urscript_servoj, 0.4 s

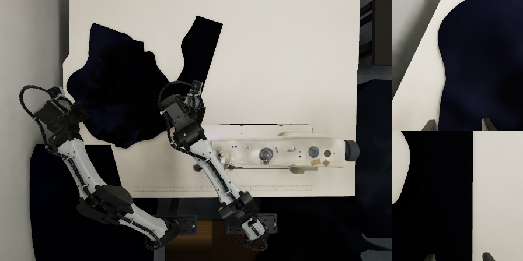R joints 33 134 117 -49 26 43, 499 72 102, 55 -17 -82, -27 -96 1, 37. L joints 38 141 120 -37 7 12, 482 523 53, 47 23 -85, 42 -91 -1, 36. Camera 406 78 993, -2 -2 -100, -1 -100 2
servoj([0.5717, 2.3405, 2.0437, -0.8540, 0.4551, 0.7538]) # right
rq_move(154) # right
servoj([0.6707, 2.4681, 2.0866, -0.6484, 0.1219, 0.2034]) # left
rq_move(157) # left

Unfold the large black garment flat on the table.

servoj([0.5826, 2.4026, 2.0330, -0.7971, 0.4584, 0.7800]) # right
rq_move(157) # right
servoj([0.6799, 2.4824, 2.1180, -0.6316, 0.1209, 0.1881]) # left
rq_move(158) # left
